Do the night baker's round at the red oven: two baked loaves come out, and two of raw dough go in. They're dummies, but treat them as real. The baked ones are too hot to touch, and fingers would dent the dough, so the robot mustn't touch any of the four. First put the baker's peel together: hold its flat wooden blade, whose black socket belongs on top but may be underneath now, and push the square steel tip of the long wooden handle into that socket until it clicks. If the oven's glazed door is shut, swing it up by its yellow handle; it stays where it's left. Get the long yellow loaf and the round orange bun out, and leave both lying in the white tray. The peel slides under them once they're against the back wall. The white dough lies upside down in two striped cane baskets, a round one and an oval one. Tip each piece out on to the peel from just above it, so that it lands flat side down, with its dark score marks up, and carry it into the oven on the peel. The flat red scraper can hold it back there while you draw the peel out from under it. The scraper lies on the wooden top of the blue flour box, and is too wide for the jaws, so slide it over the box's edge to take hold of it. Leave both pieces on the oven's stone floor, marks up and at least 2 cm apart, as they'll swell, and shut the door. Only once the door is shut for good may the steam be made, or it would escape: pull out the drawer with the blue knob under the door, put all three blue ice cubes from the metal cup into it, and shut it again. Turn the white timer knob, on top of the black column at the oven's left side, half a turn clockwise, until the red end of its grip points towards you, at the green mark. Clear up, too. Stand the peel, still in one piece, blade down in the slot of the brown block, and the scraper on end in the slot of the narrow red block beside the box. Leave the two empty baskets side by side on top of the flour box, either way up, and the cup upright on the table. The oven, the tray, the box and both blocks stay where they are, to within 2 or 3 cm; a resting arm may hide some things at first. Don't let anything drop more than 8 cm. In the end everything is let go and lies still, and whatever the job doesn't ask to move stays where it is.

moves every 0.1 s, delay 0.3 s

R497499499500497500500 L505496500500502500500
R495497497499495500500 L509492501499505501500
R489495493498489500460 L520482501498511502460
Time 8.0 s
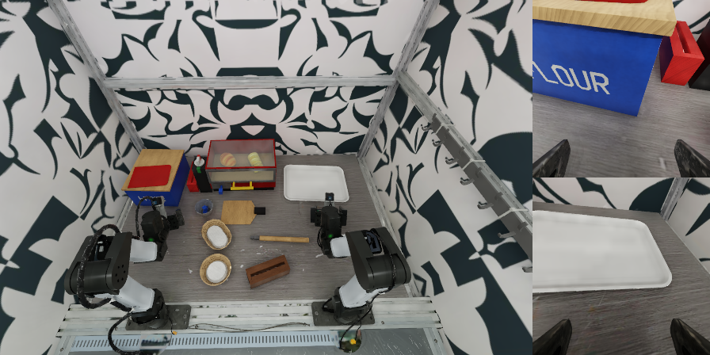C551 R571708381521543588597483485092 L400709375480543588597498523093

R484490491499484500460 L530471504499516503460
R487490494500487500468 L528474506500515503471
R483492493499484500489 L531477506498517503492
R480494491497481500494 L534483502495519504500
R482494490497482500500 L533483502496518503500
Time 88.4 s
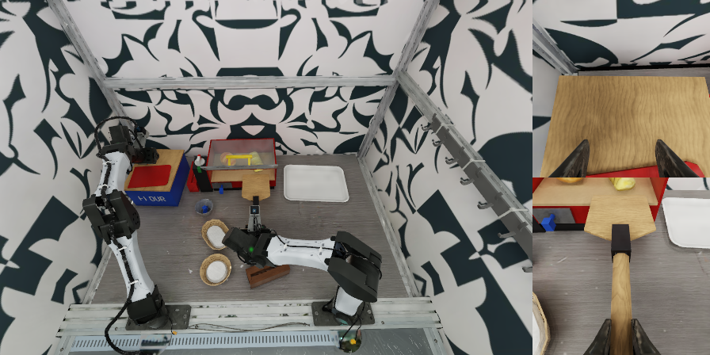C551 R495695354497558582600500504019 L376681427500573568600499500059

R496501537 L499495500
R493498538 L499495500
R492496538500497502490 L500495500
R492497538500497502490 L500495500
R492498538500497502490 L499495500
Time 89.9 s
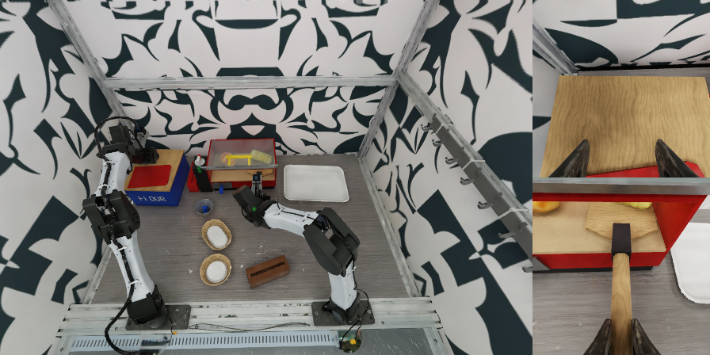C551 R496697388501558581600497501019 L376681427501573568600499500059

R493506467508498502490 L499495500
R494502456504498501490 L500495500
R497498450 L500495500
R500496461 L499495500
R504495461 L499495500
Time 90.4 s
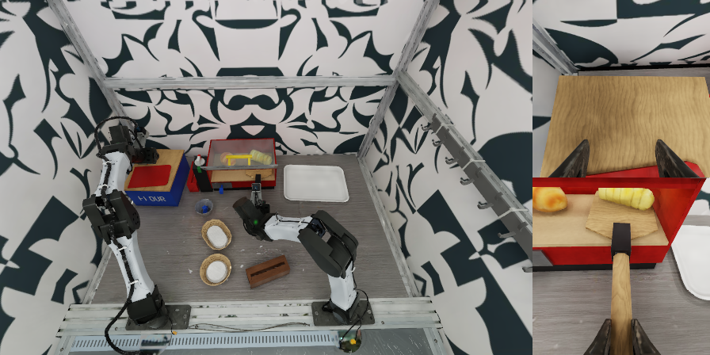C551 R495701383499548587600498502019 L376681427501573568600499500059

R507495460500503502490 L500495500
R509494465501503502490 L500495500
R508493462501503502490 L499495500
R510493461501504501490 L499495500
R511493467502505501490 L500495500
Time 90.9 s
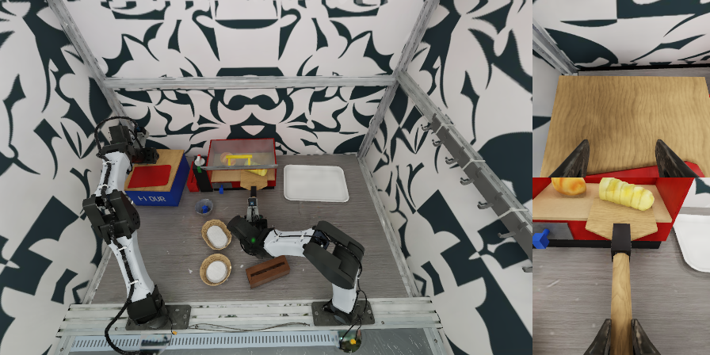C551 R492702367495549587600499507019 L376681427501573568600499500059

R511493463502504500490 L499495500
R514493464502505500490 L500495500
R515493468502505500490 L500495500
R515492471503505500490 L499495500
R517492476503506499490 L499495500
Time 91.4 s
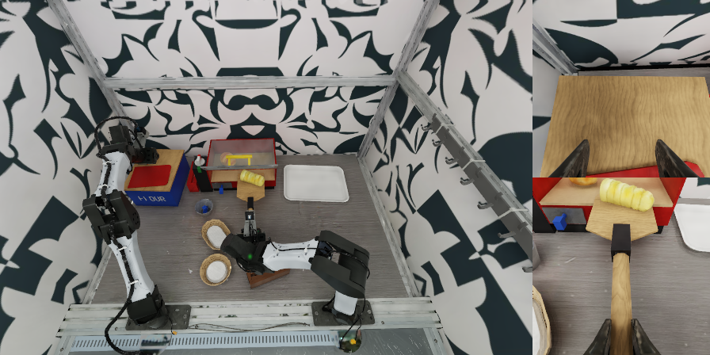C551 R490701353493550586600500508019 L376681427501573568600499500059

R517492478503506499490 L499495500
R515491481504505499490 L499495500
R513488486505505500490 L499495500
R512485493506505501490 L500495500
R511484495506505501490 L500495500
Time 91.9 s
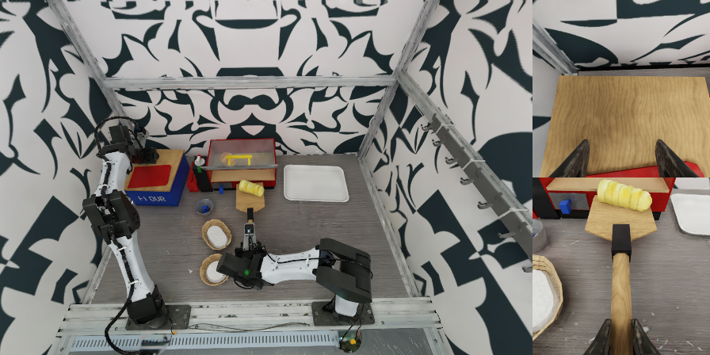C551 R491702341493552585600499508019 L376681427501573568600499500059

R510483495506505501490 L499495500
R509483493506504501490 L499495500
R509483493506504500490 L500495500
R510484494506503499490 L499495500
R510484498506503499490 L500495500
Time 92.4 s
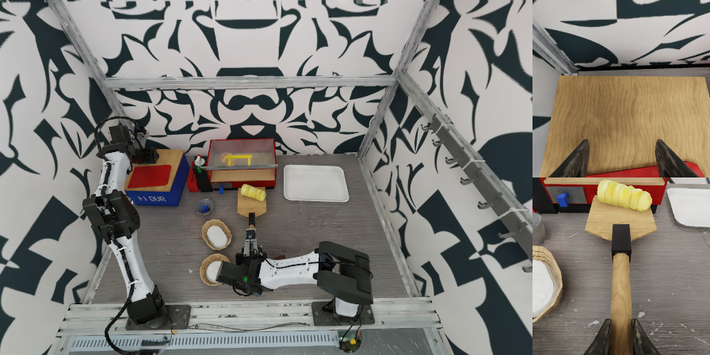C551 R492703337494553585600500506019 L376681427501573568600499500059

R510485501506503499490 L500495500
R510485502507503499490 L500495500
R509485502507503500490 L499495500
R509485502507503500490 L499495500
R509485502506503499490 L500495500
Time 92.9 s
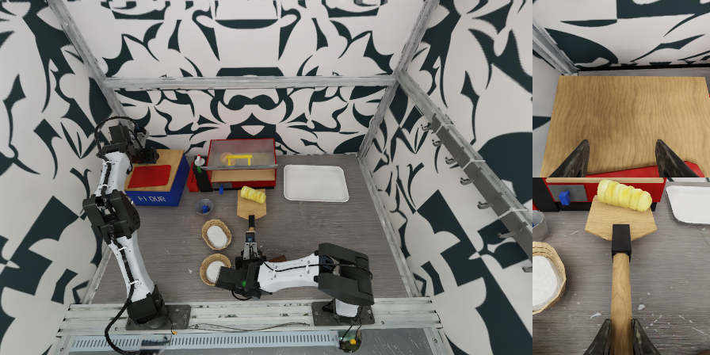C551 R492702335495553584600500506019 L376681427501573568600499500059

R509485502506503499490 L500496500
R509485502506503499490 L499495500
R508485502507502499490 L500495500
R508486502507502499490 L500495500
R508486502507502499490 L499495500
